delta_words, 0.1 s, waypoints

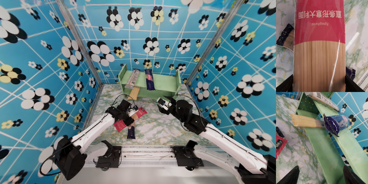R 170 510 329, -45 35 82, 58 -59 56, 77. L -72 668 263, 32 92 21, 59 -2 -80, 73. Camera 794, -1 77 64, 100 1 0

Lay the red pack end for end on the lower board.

R left 3 down 39 near 29 tipaway 16 ccw 23 tipright 7 close 1 L right 14 up 47 away 17 tipaway 3 cw 27 tipright 5 close 21
